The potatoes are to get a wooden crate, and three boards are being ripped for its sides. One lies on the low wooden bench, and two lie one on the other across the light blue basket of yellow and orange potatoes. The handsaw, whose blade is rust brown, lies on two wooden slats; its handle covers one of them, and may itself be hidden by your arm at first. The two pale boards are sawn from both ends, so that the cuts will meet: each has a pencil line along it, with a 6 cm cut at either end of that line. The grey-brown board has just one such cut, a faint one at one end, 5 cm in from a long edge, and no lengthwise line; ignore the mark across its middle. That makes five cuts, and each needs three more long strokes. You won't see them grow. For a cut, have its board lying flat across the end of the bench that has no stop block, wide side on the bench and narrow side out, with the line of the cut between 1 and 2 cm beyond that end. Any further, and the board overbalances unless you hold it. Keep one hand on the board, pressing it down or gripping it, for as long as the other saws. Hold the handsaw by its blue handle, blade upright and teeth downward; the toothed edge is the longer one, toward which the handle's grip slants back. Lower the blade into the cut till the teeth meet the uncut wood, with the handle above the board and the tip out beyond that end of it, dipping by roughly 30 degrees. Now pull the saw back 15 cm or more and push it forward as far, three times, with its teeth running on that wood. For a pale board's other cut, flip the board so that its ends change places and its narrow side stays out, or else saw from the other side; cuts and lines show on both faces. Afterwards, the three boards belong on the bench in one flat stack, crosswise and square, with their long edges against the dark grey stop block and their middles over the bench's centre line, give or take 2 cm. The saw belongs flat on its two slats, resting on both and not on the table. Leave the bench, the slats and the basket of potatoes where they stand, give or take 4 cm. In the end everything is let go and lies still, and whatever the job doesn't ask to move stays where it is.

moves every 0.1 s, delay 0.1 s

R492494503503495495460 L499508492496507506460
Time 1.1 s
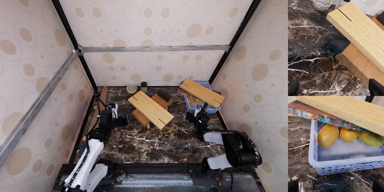C550 R598700377524537590597488479095 L461677354532558575593465488095

R484488506506490490460 L498517483492514511460
R470487506507482484468 L491522474487521518467
R460489504506476480488 L486521470484525521488
R452493499505469476494 L476514466483529524493
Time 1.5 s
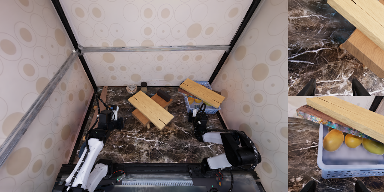C550 R591698378516531594597478491045 L458683348531570564595476480045

R447495494504465473500 L470511462481531526500
R448494488505461472500 L464509459479533527500
R448492484506459472500 L463507456478535526500
R454486479508458474500 L459507456478536525500
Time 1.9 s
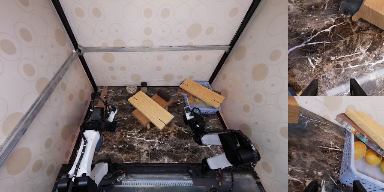C550 R578699375490530595586455523045 L446686341524588541592494460044

R456482476510457475500 L456508455477537525500
R461483471512456477500 L452511459478537525500
R466487467513457478500 L450512463479537525500
R469488464516457479500 L449517466479535523500
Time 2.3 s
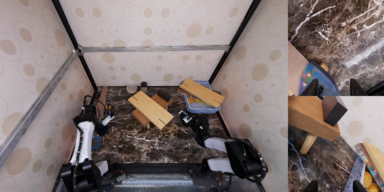C550 R567690370459522589560434544045 L430690331509598517576504435044

R469485462520457481500 L450520468479533521500
R471483462524459483500 L455524471481529518500
R472483462527460484500 L460528472483525516500
R474485465530462485500 L470529474486520512500
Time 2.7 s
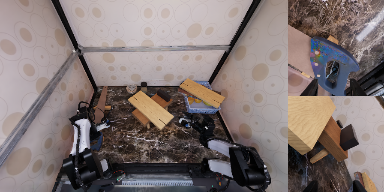C550 R561685361432514572530416545045 L416697323492600499555504417044

R476484468534464486500 L476527477488515509500
R479492473533468488500 L485520481491510505500
R481496477533471490500 L492516484492507502500
R483501481529475492500 L497509489494504500500
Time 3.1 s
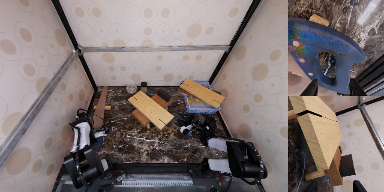C550 R555684354414506550509404526045 L410704317484598492546500411044

R485503484526479494500 L500505492495503499500
R488503487522483495500 L501503493496502499500
R489503489519486497500 L502503492497501498500
R492504492513490498500 L503503492496501498500
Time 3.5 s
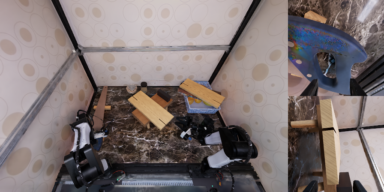C550 R552687351407502536501400508045 L409705317483598492544500410044

R492506494508492499500 L504502492496500498500
R495502496505494499500 L504501493497500498500
R496500498503496499500 L504501494497500498500
R497499499502497499500 L503501495
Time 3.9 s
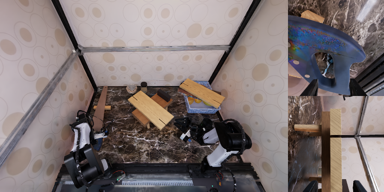C550 R550688349405501531500400502045 L410705316483598490543498410044

R498499499 L502501496
R498500499 L501501498
R498500499
R498500499
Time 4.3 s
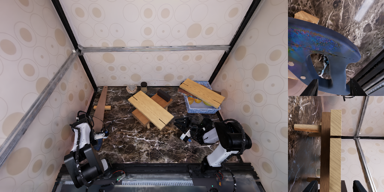C550 R550688350405501530499400500045 L410706315484598488543496410044

hold
hold
hold
hold
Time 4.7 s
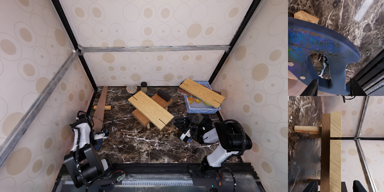C550 R550688349404501529499400501045 L410706315484598488543496410044

hold
hold
R499499509500508501500 L498505502502501501500
R497499519501516501500 L496511503503501501500
R490499523500521501500 L495516502503501502500
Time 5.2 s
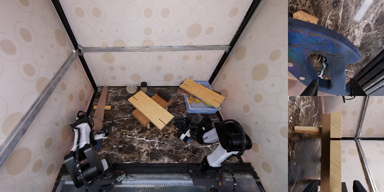C550 R548688350405501531499400500045 L410707314485598488543496410044

R487501524499525501500 L494517503504500502500
R484503521498526501500 L493518505504501502500
R485501521498526501500 L493518506504501502500
R485500519499524501500 L493518506503501502500
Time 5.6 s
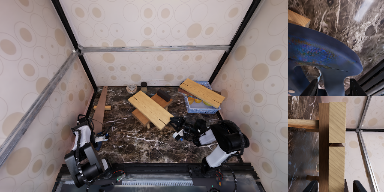C550 R539689353411502545498400501045 L409713313485598488543496410044

R485499518500523501500 L493518505503501502500
R487500514499519501500 L495516502502500501500
R489500513499516501500 L497515500501500500500
R493500512499512501500 L497508501
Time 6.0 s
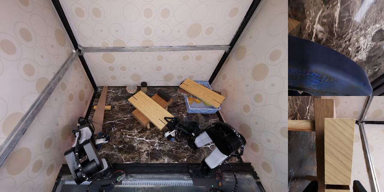C550 R531689354417503556498400501045 L409719311485598487544495410044

R494500509500509501500 L498504503
R499502508499507501500 L498500505
R502503507499506501500 L498500505
R504502507499505501500 L499500504501500501460
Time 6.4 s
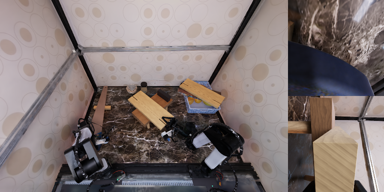C550 R529689355420502559498400500045 L409720311485598487544495410044

R504501506499504501500 L499500504501500501460
R503501505499503501500 L499500503501500501472
R503501505499503501500 L499500503501500501472
R502501504499503501500 L499500503501500501472
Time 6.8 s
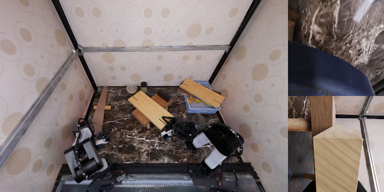C550 R529689356421503561497400501045 L409720311485598487544495410028

R502501503499502501460 L503496504502501495490
R501499502500501501460 L507491505503502489490
R500500501498500500477 L508486507503501486490
R501505500495500497482 L508480508504502484490
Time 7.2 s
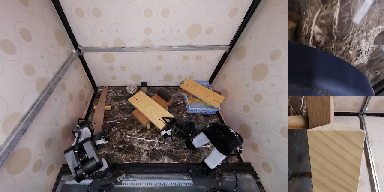C550 R530688356422502562499400501019 L409720312491599488544493410028

R500496500496500498482 L510474506503502483490
R500489500497500498482 L513470504503502481490
R500485500499500500490 L514465505503502481490
R501482500502500501490 L514461507504501481490
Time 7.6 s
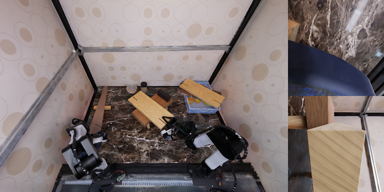C550 R530687357422505562497400504019 L411713310505599484542484411028

R501485500503500502490 L511460510506501483490
R501486500503500502490 L508462512507500485490
R501486500503500502490 L504469514508500489490
R500486500503500502490 L503476514509499491490
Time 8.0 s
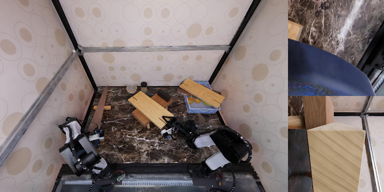C550 R530686357422506562496400504019 L411704311517597484541478411028

R500487500503500502490 L504483513508500493490
R501487500503500503490 L505487512508500495490
R501488500504500503490 L505488512508501496490
R500488500504500503490 L504489513509501496490
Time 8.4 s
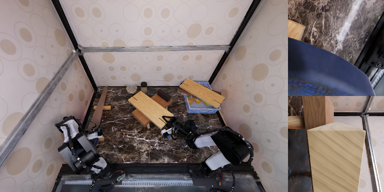C550 R530686357422506562496400505019 L411703311519597483541476412028

R496488502503503502490 L503489513509501497490
R492488504503507502490 L503489514509500497490
R479488500503508502490 L503490513508500497490
R468487497503507502490 L503493509507500498490
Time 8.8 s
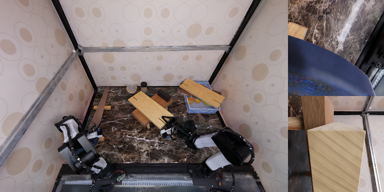C550 R526686356425507566495400505019 L411701313521597488540480411028

R474487499503505502490 L503496505505500498490
R471487493504502503490 L502498502
R468486487505499503490 L501498500
R464486484505498503490
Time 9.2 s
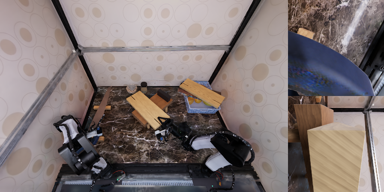C550 R520685354429508570495400506019 L412700314523597491540483410028

R462483480505494504490
R465482479506493505490
R469480480506493505490 L500501498
R475480484507494506490 L500501498
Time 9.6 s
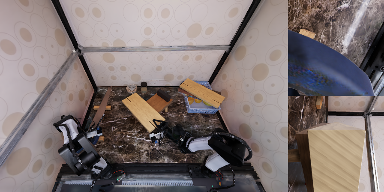C550 R512685348428509568494400506019 L412700315523597492540483410028

R477481485507493506490 L500501498
R478482487507493507490
R478482486508492507490
R480485487507492506490
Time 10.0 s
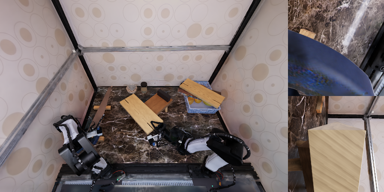C550 R509685346427508568494400506019 L412700315523597492540483410028

R483487489506492505490
R485489490506492505490
R485492490505492504490
R486494490505492503490
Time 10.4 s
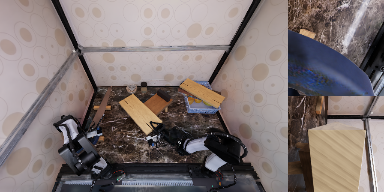C550 R508686346427507568495400505019 L412700315523597492540483410028

R486493490505492503490
R487493490504492503490
R487493490504492503490
R487493490504492503490
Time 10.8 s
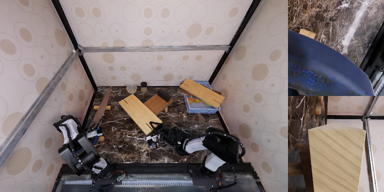C550 R508686346427507568495400505019 L412700315523597492540483410028

R487493490504492503490
R487493490504492503490
R488492490504492502490
R489491491504493502490
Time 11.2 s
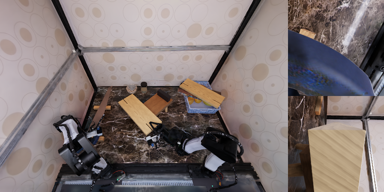C550 R507686345426506567496400504019 L412700315523597492540483410028

R490491491503493502490
R493492494503495502490
R497492498503498502490
R501492503502501502490
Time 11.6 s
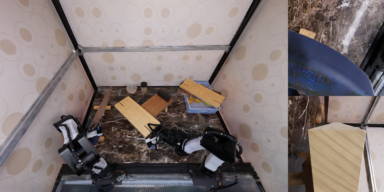C550 R504687342420505560495400503019 L412700315522597492540484410028

R503492506502503502490
R504492506502504503490
R504492506501504503490
R504492506501504503490
R504492506501504503490
R504492506501504503490
R503492506501503503490
R503492505501503503490
R503490505502503504490 L508500499496497497490
R502487504503502506490 L516500499494495495490
R502487504503502506490 L521500500492494492490
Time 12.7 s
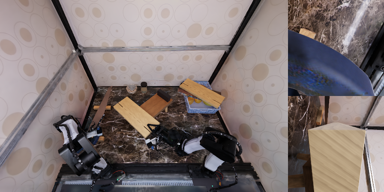C550 R504686342421505561495400502019 L412700315522597492540483410028

R501487503503501506490 L526501499491494490490
R501487502502501506490 L527502497489494489490
R501487502502501506490 L528502495488495488490
R501487502502501506490 L526502492487497489490
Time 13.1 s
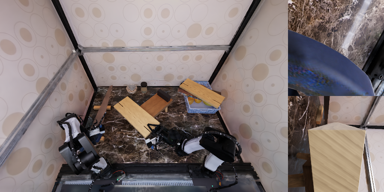C550 R504687342421505561495400503019 L418700318528596492542480412028

R501487502503501505490 L523502489487499490490
R500487502503501505490 L518501486487500492490
R500488501503500505490 L515500485488500493490
R500489501503500505490 L513500484488500494490
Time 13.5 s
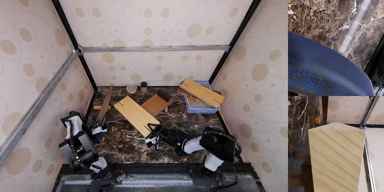C550 R504686342421504562497400502019 L420701320531595491542478412028

R500490500504500506490 L512499483489500494490
R500496500503500505490 L512499483489500494490
R500501500503500504490 L511499483489500494490
R501504499502500502490 L511499483489500494490
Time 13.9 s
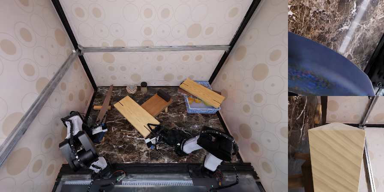C550 R503687343421503562498400502019 L421701320532594490542476413028

R502504499501500501490 L510498484490500495490
R502507498500500499490 L508497485492500496490
R503510498499500498490 L507496487494500497490
R503514498499500497490 L505497490495500498490
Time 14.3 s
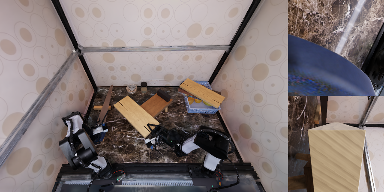C550 R503688343421502562499400501019 L423701318535592485541470414028

R503517498498500495490 L502498493496500499490
R503519498497500495490 L500499496
R504521498497500494490 L498501498
R504521498497500494490 L498501501
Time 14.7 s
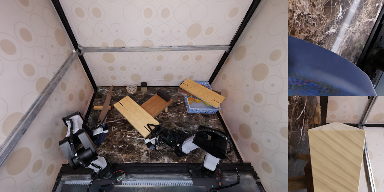C550 R503688343421501562499400501019 L424700316537591481540466415028

R504520498497500494490 L498501502
R504520497497500493490 L498501503
R504520497497500493490 L498501503
R504520497497500493490 L499501503
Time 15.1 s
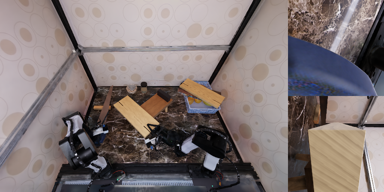C550 R503688343421501562500400501019 L424701315537591480540465415028

R504520497497500493490 L499501503
R504519497497500493490 L499501503
R504519497496500494490 L499501503
R504519497496500494490 L499501503
R503518498496500494490 L499501503
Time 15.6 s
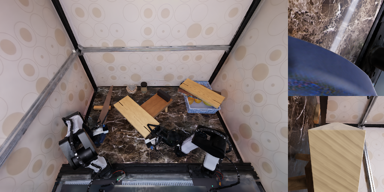C550 R503689343421500562499400500019 L424701315537591480540465415028

R502518499496500494490 L499501503
R502517499496500494490 L499501503
R502517499496500494490 L499501503
R502517499496500494490 L499501503
R502516499496500494490 L499500503
R502516499496500494490 L498500503
R502516499496500495490 L498500503
R502516499496500495490 L498500502
R502516499496500495490 L498500502
R501515499497500495490 L498500502
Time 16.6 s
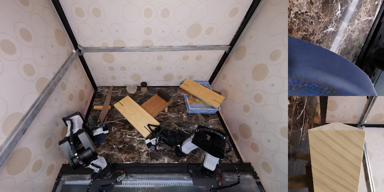C550 R504689342421500562499400500019 L424701315536591480540466415028

R501513499497500495490 L499500502
R501513499497500496490 L499500502
R501513499497500496490 L499500502
R501513499497500496490 L499500502
R501512500497500496490 L499500502
R501512500497500496490 L499500502
R500511500497500496490
R500511500497500496490
R500510500497500496490
R500511500497500496490
R500511500497500496490
R500511500497500496490
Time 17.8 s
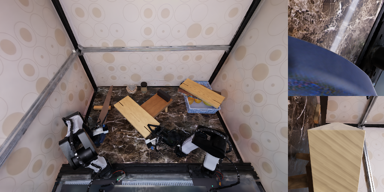C550 R504689342421501562499400500019 L423701315536591480540466415028

R501511500497500496490
R501511500497500496490
R500511500497500496490
R500510500498500496490
R500511500497500496490 L512495505501494494490
R501511500497500496490 L525491508501488488490
R500511500498500496490 L537486511502484481490
R500511500497500496490 L546482513503483476490
R500511500497500496490 L549480515506485472490
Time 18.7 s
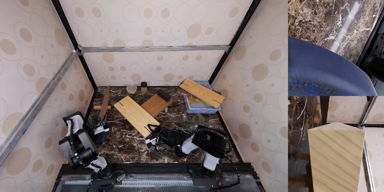C550 R504689342421501562499400500019 L430699318547587485547461420028

R500511500497500496490 L550480517508486470490
R501511500497500496490 L547479519511488469490
R500511500497500496490 L544478520515489469490
R500511499497500496490 L539477523515486469490
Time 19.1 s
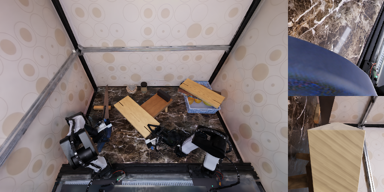C550 R504689342421501562499400500019 L441695322568573496546453425028

R500511500498500496490 L536476525515484469490
R501511499497500496490 L535466527515481474490
R500511499497500496490 L535457528515479477490
R500511500498500496490 L536445522517479482490
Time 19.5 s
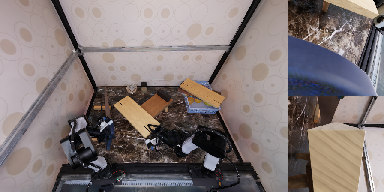C550 R504689342421501562499400500019 L451690326582557511547447430028

R500510500498500497490 L536437517519481485490
R500511500498500496490 L534439511521485488490
R500510500498500496490 L532443507523490489490
R500510500498500497490 L529452504522493490490
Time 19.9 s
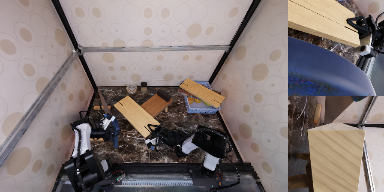C550 R504689342421501562499400500019 L462675324582550527555444438028

R500510500498500496490 L526457503522496492490
R500510500498500497490 L522461503523498495490
R500510500498500496490 L520462505525499497490
R500510500498500496490 L516463509526499498490
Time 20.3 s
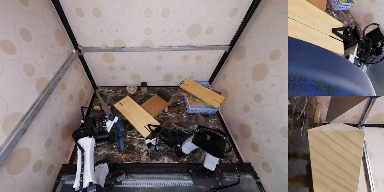C550 R504689342421500562499400500019 L470668319582546533556441442028

R500510500498500496490 L515463512528498499490
R500510500498500496490 L512459516528497500490
R500510500498500496490 L510456520529495500490
R500510500498500496490 L510447524530493498490
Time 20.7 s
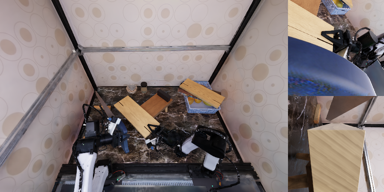C550 R504689342421500562499400500019 L476663315583543536556439444028

R500511500498500496490 L510439526531491496490
R501511499498500496490 L514428526530491493490
R500510500498500496490 L516417525530490490490
R500510500498500496490 L521405525529490487490
